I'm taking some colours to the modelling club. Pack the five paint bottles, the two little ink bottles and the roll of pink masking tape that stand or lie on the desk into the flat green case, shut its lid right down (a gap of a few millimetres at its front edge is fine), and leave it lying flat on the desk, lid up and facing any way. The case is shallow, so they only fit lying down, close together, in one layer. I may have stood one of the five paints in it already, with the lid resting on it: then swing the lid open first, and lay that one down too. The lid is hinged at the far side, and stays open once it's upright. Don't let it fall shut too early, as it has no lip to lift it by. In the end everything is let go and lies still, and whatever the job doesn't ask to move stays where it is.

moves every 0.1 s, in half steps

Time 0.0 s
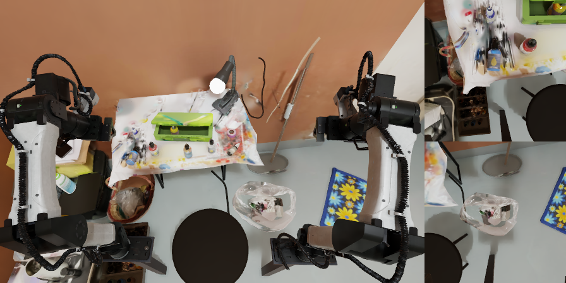C555 R587639354502588548600500495094 L410638357503589546600500495094

L505506507503504505495
L511512515504510509495
L521522527511518518493
L527522536517526528495
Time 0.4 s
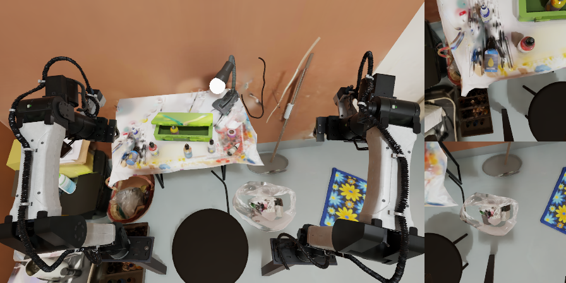C555 R587639354502588548600500495094 L413642358503589545600501491088

L528520544523532535492
L525510550529534539495
L523506556532534541493
L525504560532534541495
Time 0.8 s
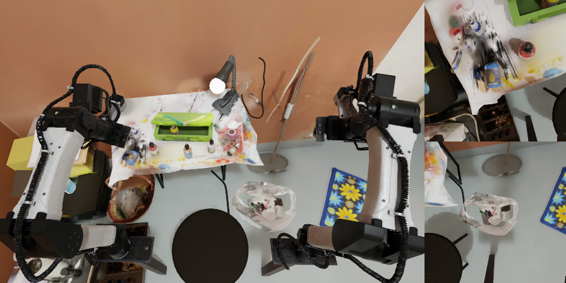C555 R587639354502588548600500495094 L419650364499587549595516473078

L525506560534534542492
L524504562534534542495
L524502562535534540493
L526498564537534540495
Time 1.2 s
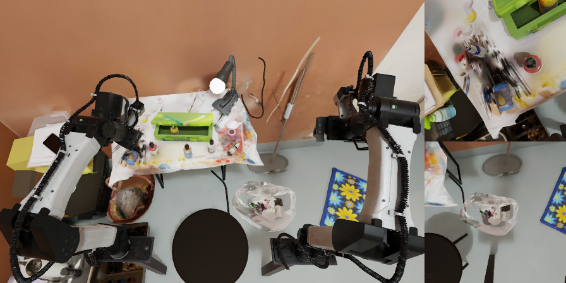C555 R587639354502588548600500495094 L425658372494581558582538457068

L528498565537536540492
L530502563535536540495
L534502566535536540493
L535506568535536540495
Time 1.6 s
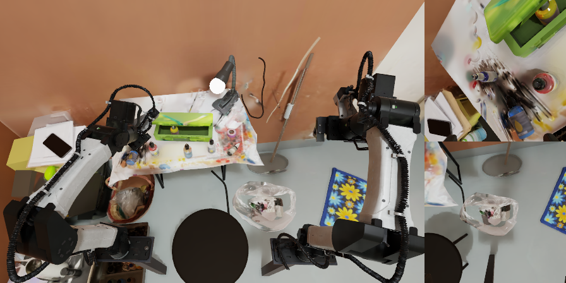C555 R587639354502588548600500495094 L431663378493572569564556448059

L537514571532536541492
L537520571530536541495
L537520571532536541493
L539520569533536539495
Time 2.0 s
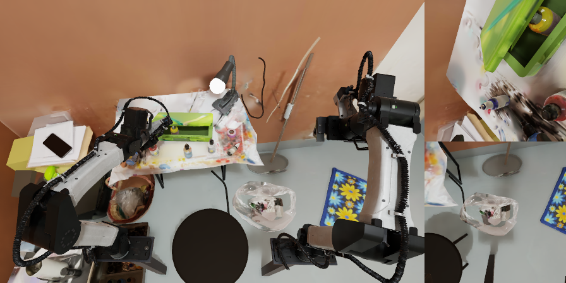C555 R587639354502588548600500495094 L436672386494565576542570442049

L541520570533536539495
L540516565534534535500
L530502553529526528500
L527494546528522524500
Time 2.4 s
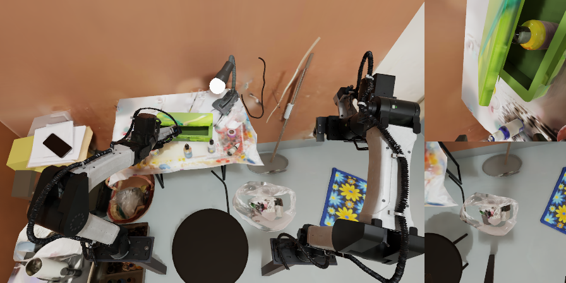C555 R587639354502588548600500495094 L441679392497559580522579443046

L526490542527520520500
L523498537523518517500
L520504531517516516500
L520498524516514513500
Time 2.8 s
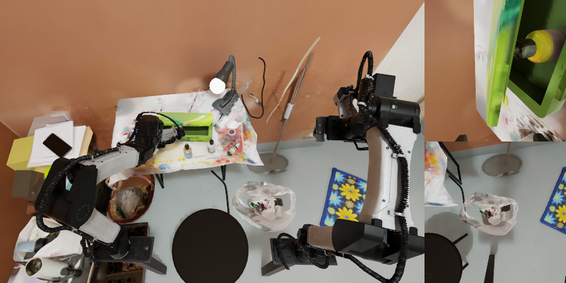C555 R587639354502588548600500495094 L443681397499553585509585448046

L520494522514512509500
L519498518513512509500
L519502518511512508500
L519506516511512508500
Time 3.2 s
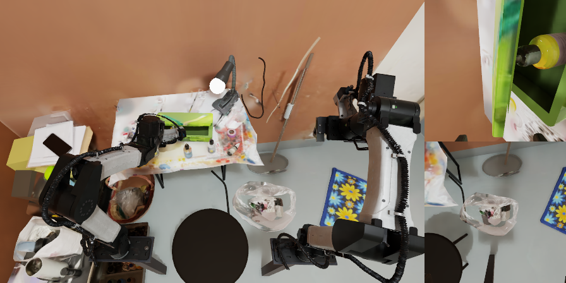C555 R587639354502588548600500495094 L444682399500550587503587450046

L518504514509510506500
L516500509509508504500
L515494507508508502500
L513492507506506499500
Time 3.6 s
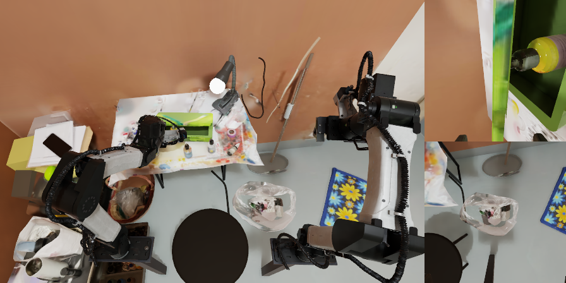C555 R587639354502588548600500495094 L445683400500548588500588452046

L513494507506506499500
L513494507504506499500
L511496504504504499500
L510498502
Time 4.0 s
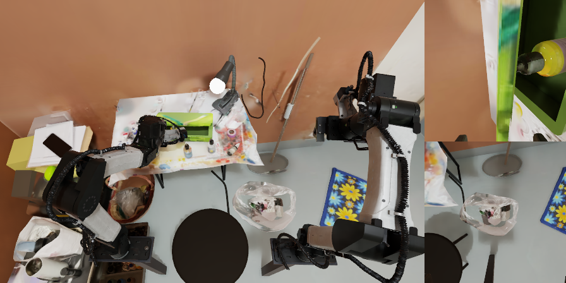C555 R587639354502588548600500495094 L445683400502546589499589454046

L506500501
hold
hold
hold
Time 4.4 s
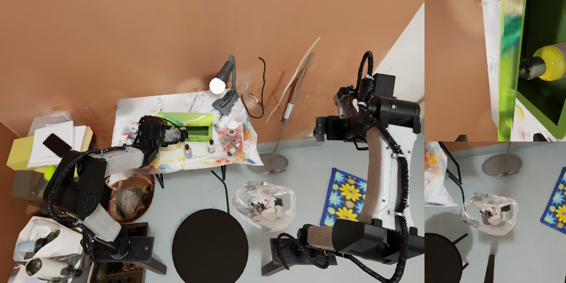C555 R587639354502588548600500495094 L446683401503546589499589454046

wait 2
L502510513
L503520527500502500500
L504526540
L506514552504504499500
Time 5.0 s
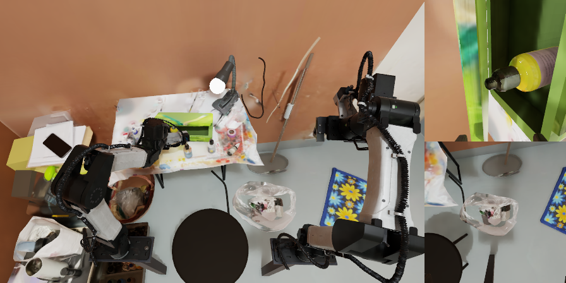C555 R587639354502588548600500495094 L447691402503550586497586450046

L505476558507502497477
L502448560507500495477
L500444551498500498488
L498458542490500500500
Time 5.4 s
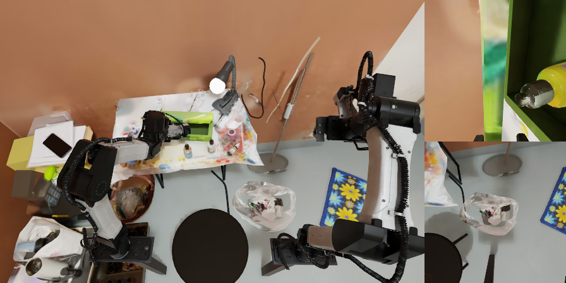C555 R587639354502588548600500495094 L449685410505547588498588453023

L496466540479500502500
L494470538473500503500
L495468546467500501505
L494470550463498503505
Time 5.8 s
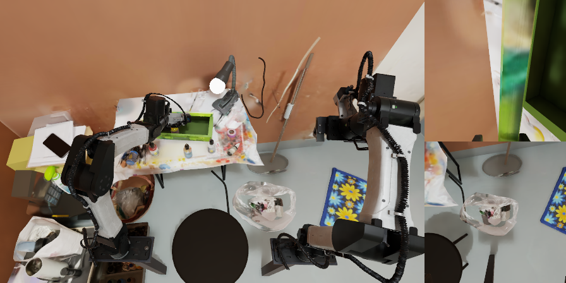C555 R587639354502588548600500495094 L450678418505555583497584445026

L492482551463498503509
L490494549463498503506
L489510545465498503510
L489518545471498502508
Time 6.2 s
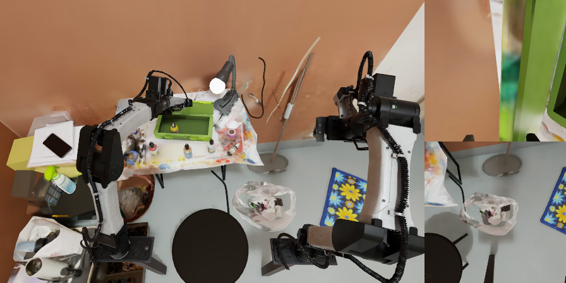C555 R587639354502588548600500495094 L451674429505563578496578438037

L487522542475498501518
L488524540479498502514
L488522538481498502515
L487522534484498501508
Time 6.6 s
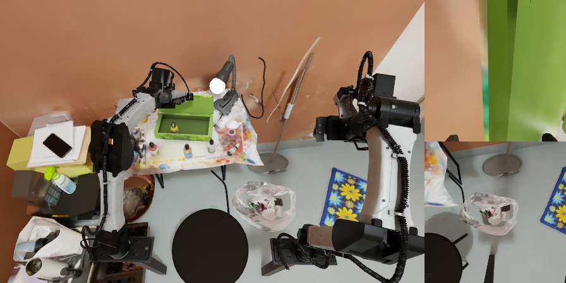C555 R587639354502588548600500495094 L451677439505568574496574432058

L487520526485498501512
L486520520487498502508
L487516514487498502506
L488512510489498502500
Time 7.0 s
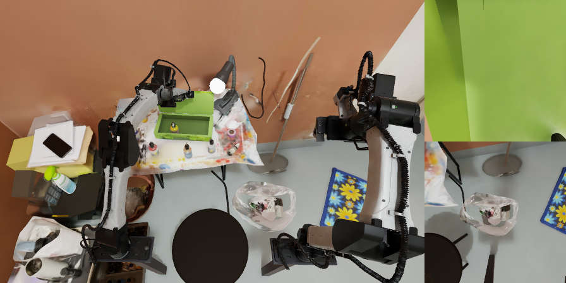C555 R587639354502588548600500495094 L451679444505570572497572430071

L487516505489498502516
L486522499487498502515
L484508487489498502508
L484490476492498500500
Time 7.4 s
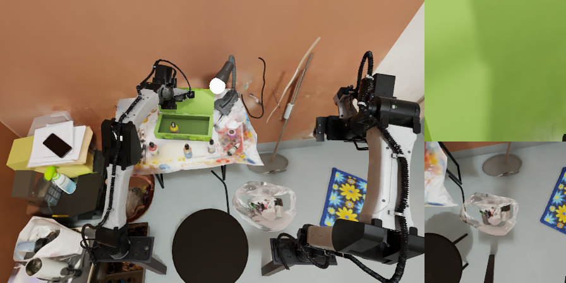C555 R587639354502588548600500495094 L451682445504571570496570429086

L484472466494498501500
L484456456494498501500
L484424448
L484406440
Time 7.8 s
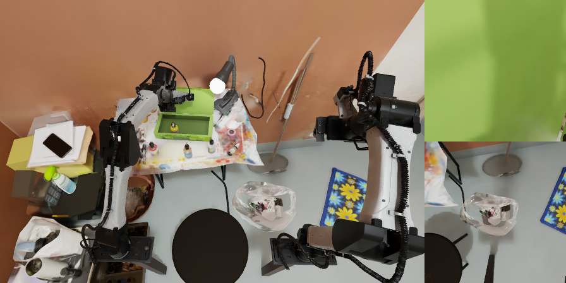C555 R587639354502588548600500495094 L451682441504574568495568426086

L486414450
L487430465
L487454475
L488470477
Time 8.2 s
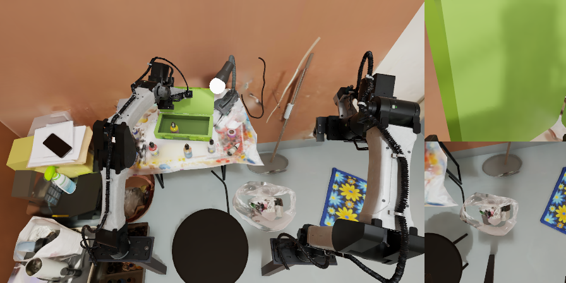C555 R587639354502588548600500495094 L450676439504573569496569428086

L488472477
L489470482
L492468488
L495476493
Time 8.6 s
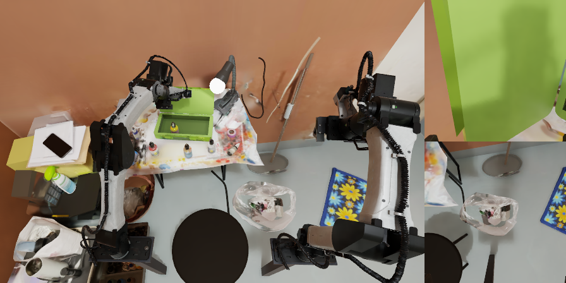C555 R587639354502588548600500495094 L449672436504573568496568427086

L498492498
L500506502
L499508504
L499508504
